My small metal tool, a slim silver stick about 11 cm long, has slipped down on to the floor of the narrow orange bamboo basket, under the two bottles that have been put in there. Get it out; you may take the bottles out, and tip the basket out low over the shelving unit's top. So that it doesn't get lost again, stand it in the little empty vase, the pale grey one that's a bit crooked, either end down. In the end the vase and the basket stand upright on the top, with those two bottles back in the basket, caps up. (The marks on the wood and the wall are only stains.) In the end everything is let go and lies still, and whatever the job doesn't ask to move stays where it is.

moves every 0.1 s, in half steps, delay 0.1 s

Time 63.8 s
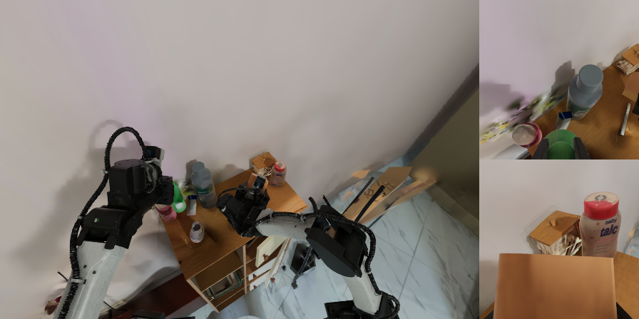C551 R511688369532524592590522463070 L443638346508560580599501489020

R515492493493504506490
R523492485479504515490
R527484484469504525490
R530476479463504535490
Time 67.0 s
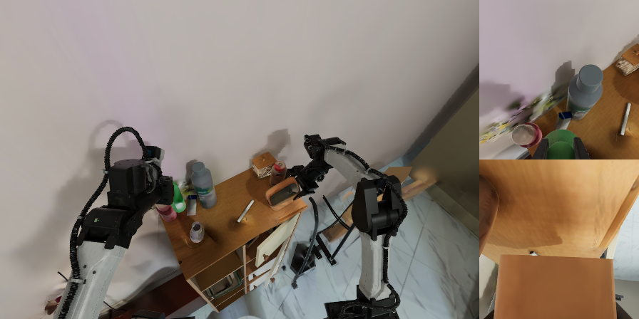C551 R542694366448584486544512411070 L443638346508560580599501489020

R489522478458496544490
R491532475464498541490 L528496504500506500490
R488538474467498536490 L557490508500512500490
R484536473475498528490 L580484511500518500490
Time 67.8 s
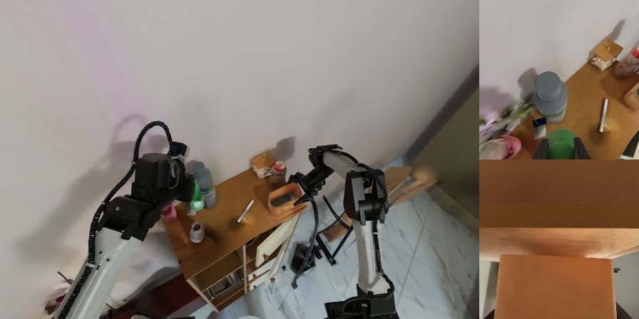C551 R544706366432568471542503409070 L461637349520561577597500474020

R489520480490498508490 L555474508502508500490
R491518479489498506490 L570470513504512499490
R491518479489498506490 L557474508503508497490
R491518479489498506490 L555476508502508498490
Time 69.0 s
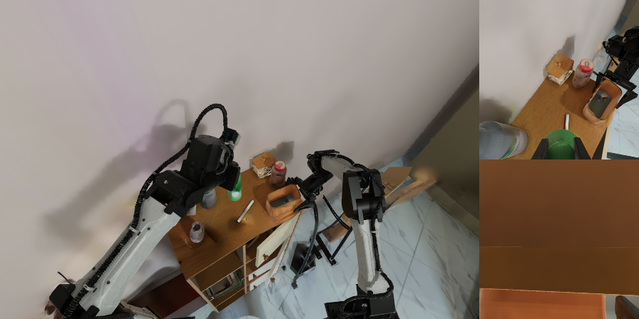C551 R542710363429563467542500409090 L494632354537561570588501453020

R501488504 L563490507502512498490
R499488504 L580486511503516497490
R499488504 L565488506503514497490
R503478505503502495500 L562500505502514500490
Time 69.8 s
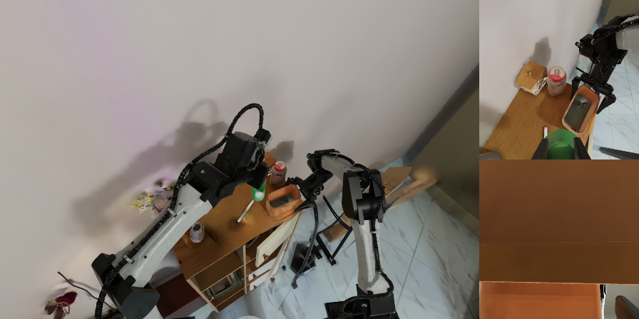C551 R543709363432566467543499410090 L514638357545563563581500442020

R514424509513506475500 L579524514509518494490
R512438508510506479500 L558508512511514494490
R513448503506506480500 L546510515509510494490
R513458501504506483500 L536516517507508496490
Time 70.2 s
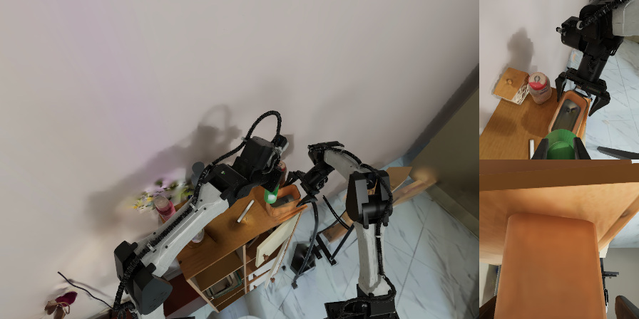C551 R545701365439574473542501409090 L524644358551562560576500436020

R513460501504504483500 L532524518505506497490
R511456502507504486500 L530528514504506499490
R509456504508504488500 L527524511504506499490
R507458503506504490500 L526516509505506497490
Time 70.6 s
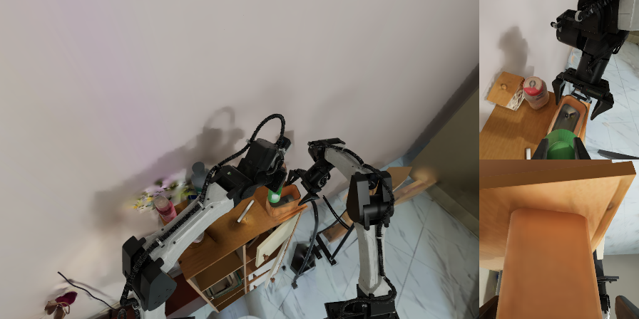C551 R546699365444579473541499409090 L528648360552562559576500435020

R507462503506504490500 L524510507505506497490
R505464503507504492500 L524510507505506497490
R504462501507504492500 L522510507504506499490
R505462503507504494500 L522514507504506499490
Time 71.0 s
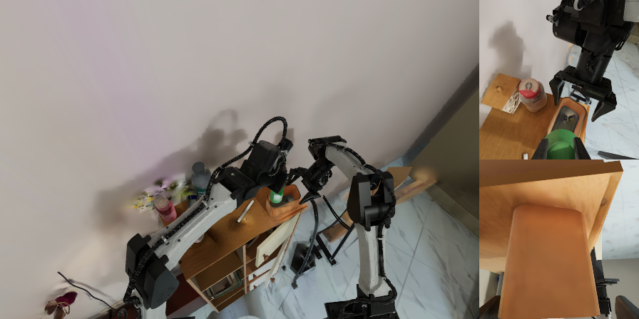C551 R547697365447581474541498409090 L530650361553561559575500434020

R503464503507504494500 L518510506
R502468502505504497500 L515504503504504499490
R500470502505502497500 L513498501
R500472502506502499500 L513498501
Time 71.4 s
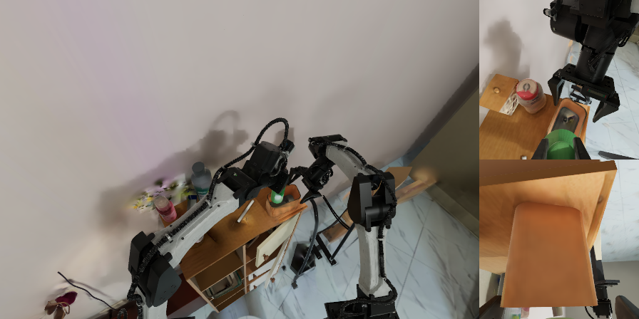C551 R547696365449582475540497408090 L531652362553561559574500433020

R500472502506502499500 L511498502
R500476502 L511498502
R500484502 L509498502
R500494502 L506498501
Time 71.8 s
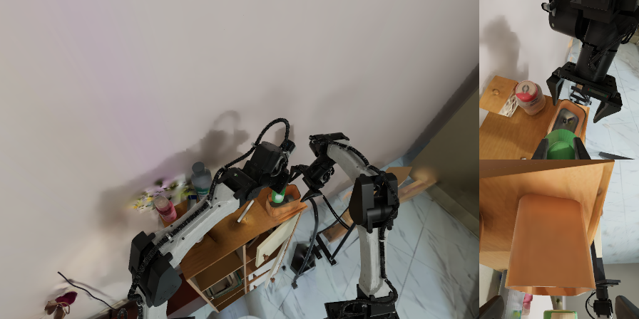C551 R547693365449583477540499408090 L532652362554561559574500433020

L504498501
hold
hold
hold
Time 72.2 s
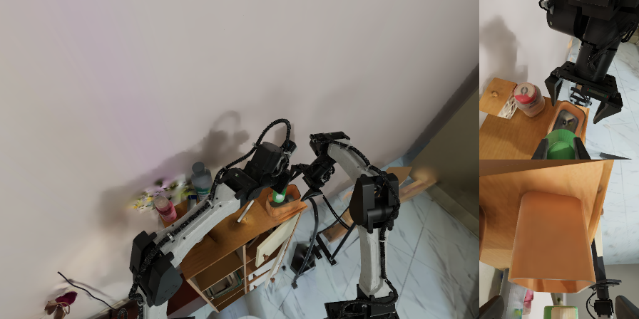C551 R547692365449583478539500408090 L532652362554560559573501432020

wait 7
R501500504506492499500 L499504504
R504496507512486499500 L498510509
R507490513522474497500 L497524513500498498490
R510486516528466496500 L495538515
R511484520532460495500 L494562511
R512488518534456495500 L490578508
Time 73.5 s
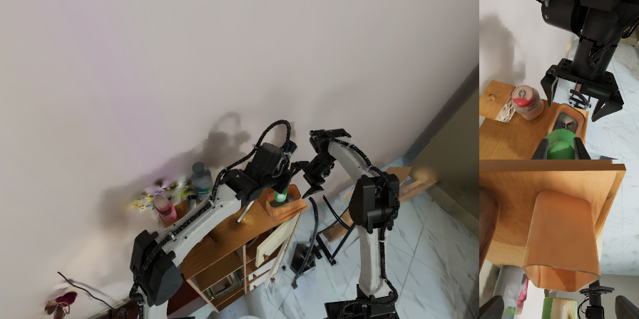C551 R548689368452586482548509413090 L533654363555559559573500432020

R514494517531454493500 L485588507500496502490
R516498517531454491500 L481586506
R514496519533452493500 L481578506503494497490
R512500520531452493500 L481566506507494494490
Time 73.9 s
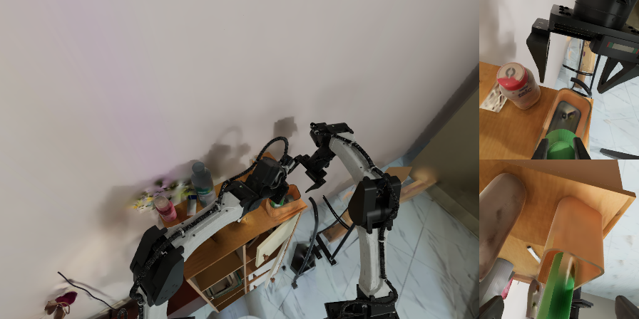C551 R550685371457590489565522427090 L532671362553563557573500432020

R512500520531452493500 L484530510508496492490
R511496522533452493500 L488506511507496494490
R509500523533452493500 L482508504
R507498525535452492500 L480508502
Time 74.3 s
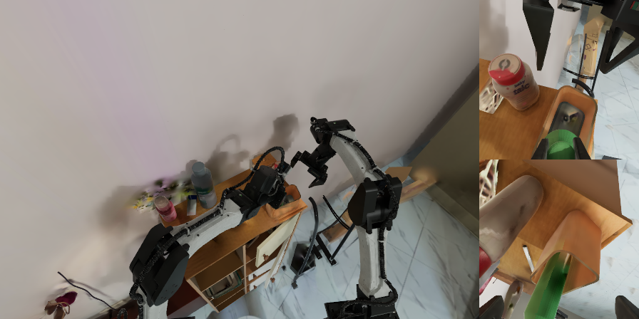C551 R552683373462592494579529446090 L532676362555559559573500432020

R502492528538452494500 L482508502498496502531
R501486533542452495500 L482506502498496502531
R497480533544452495496 L482508500498496502525
R495476534546452496500 L483512496495498503500
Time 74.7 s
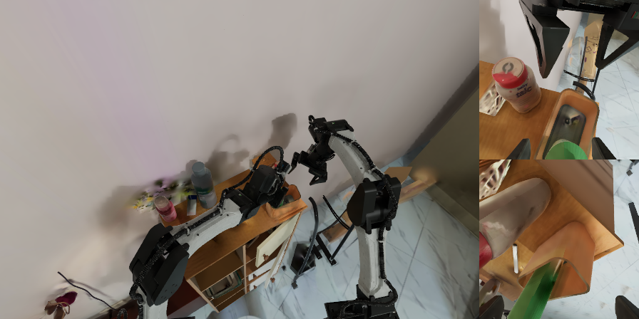C551 R552684375466594498589532468090 L532676363555558560574500432049

R494472530546452496500 L475496477495498505500
R492476528546452496500 L466470464
R490480529544454497500 L445476453495498505500
R488484529544456497500 L428492450493496506500
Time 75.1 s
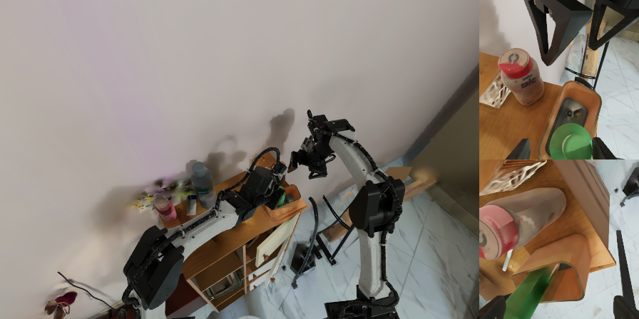C551 R552681377467594507594534493087 L528674361555558560574500433049

R489486527536466498500 L437514463490494508500
R489486527534468499500 L444552477486494511500
R488484529534468499500 L452574488485494514500
R488484527534468497500 L448590489483494514500
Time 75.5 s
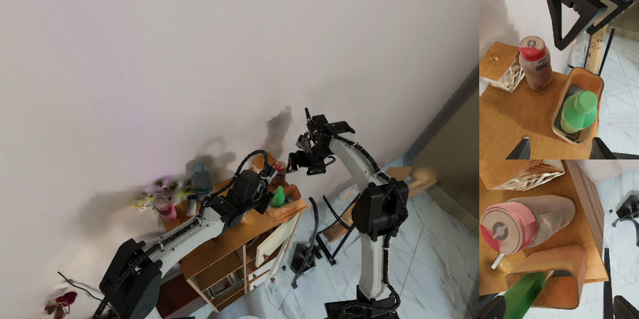C551 R551681379466593514594532513087 L518674356552560561576500435049

R483484524534468497495 L446584489486494511500
R483482524536466498495 L449572491490494508500
R483482524536468498500 L455564489492494508500
R483480526536468498500 L454558487491494506500
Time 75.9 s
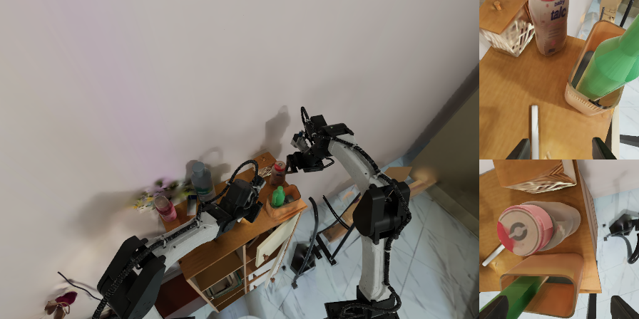C551 R549680380465592519591528530083 L508689354544569557579500439049

R481480527536468498500 L454554485493494506500
R479482527536468498500 L451554484493496506500
R481482525534470499500 L455552483493496506500
R483482524533472501500 L462544484493496506500
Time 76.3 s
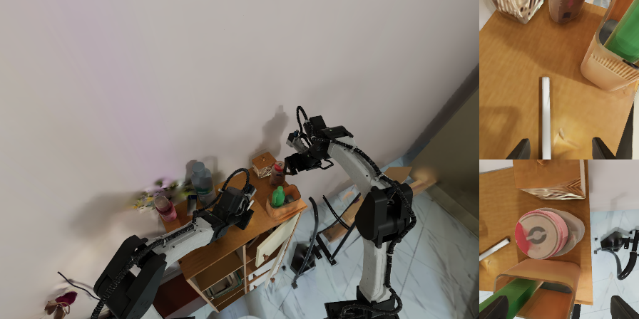C551 R546680381463590524586523545083 L500699351539574555582500442049

R485482524531476501500 L468536484495498503500
R487482523527478502500 L475528487495498503500
R486480521525482501500 L479524490
R486482519523484501500 L486518491
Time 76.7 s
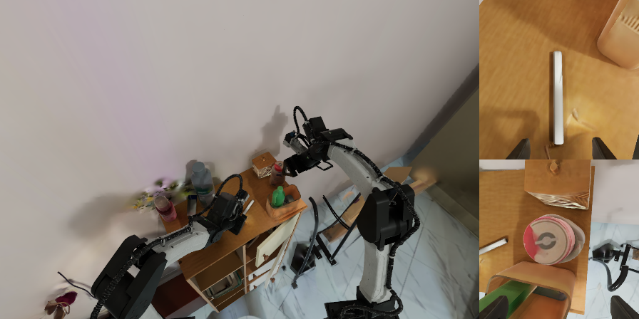C551 R545679383462588528582518555083 L494705349535576554583501445049

R481482518527478502500 L492512492
R480480519531472501500 L499506494
R480478521531472501500 L503500497
R476476524535468503500 L503502495
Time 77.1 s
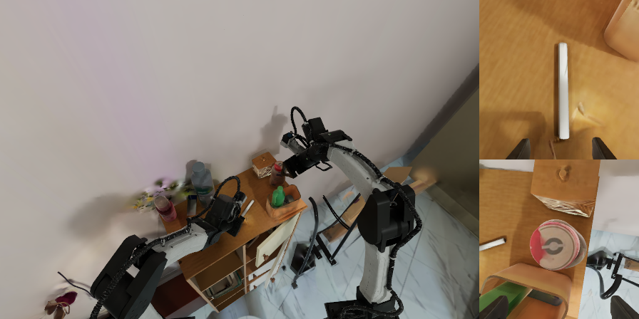C551 R544679384460587530577513563083 L492707349534577554584501445049

R474476522535466503500 L503502495
R474476520535466503500 L503502495
R476476520528474504500 L503504495
R479476517522482506500 L501504496
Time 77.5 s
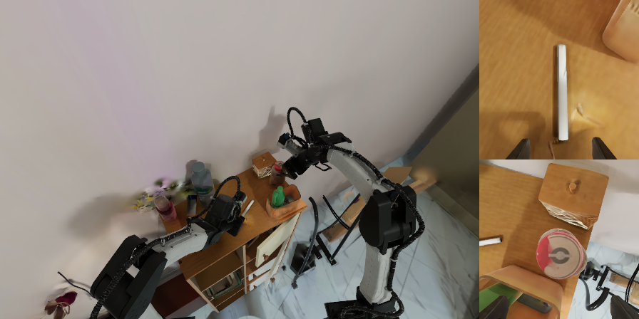C551 R542679385458584534568505573083 L492707349535576554583501445049

R485478514518488506500 L499504496
R486480513514492507500 L499504496
R486480511514494507500 L499502496
R486480509512494508500 L499504496
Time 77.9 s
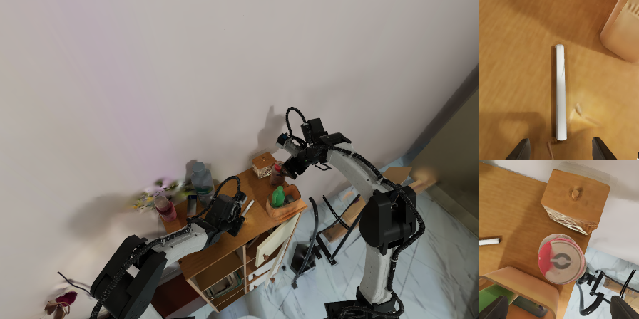C551 R541678386457583535565502576083 L492707349536576554583500444049

R490482508510494508500 L498502498
R491488506507496505500 L500502498
R497496505 L500502498
hold
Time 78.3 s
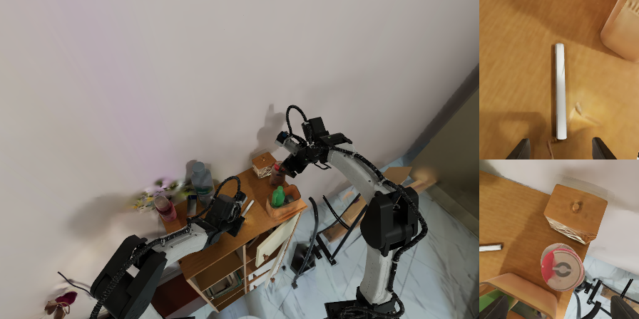C551 R540676387453580538563500578083 L492707348536577553583500444049

hold
R502504500
R502504500
R502504500
R502504500
R502504498
R502504500
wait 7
R493516506498504500500 L503508505498498500493
R485528514 L506514509500498500493
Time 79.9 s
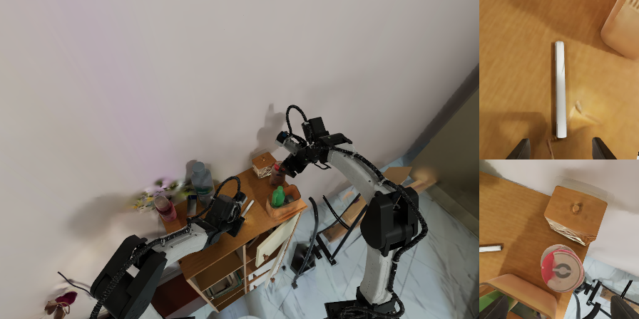C551 R540676387453580538563500578083 L492707348535577553583500444048

R473548526500508500500 L512528516500498500492
R463568537500512500500 L515544521
R472566533498512500500 L515554521
R485548526498510500500 L512550520
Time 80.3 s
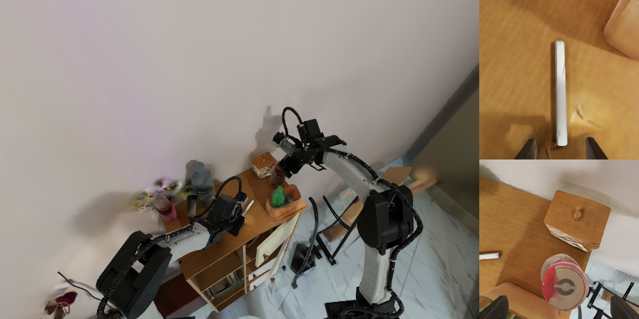C551 R536680389453580539564500577083 L493710349535578552583500444039

R498524519502508500500 L512544516
R500510518504506499500 L509542514
R501512514 L506532509
R501512512 L503526503
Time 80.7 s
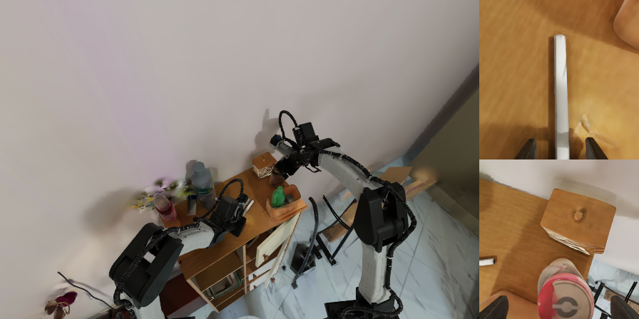C551 R535683390454580540566500575083 L494716351535577553583500444039

R500512508500502500460 L500520500
R499514506498502500460 L500520498
R498512502498500500460 L497524495
R500510500498500498460 L497524495
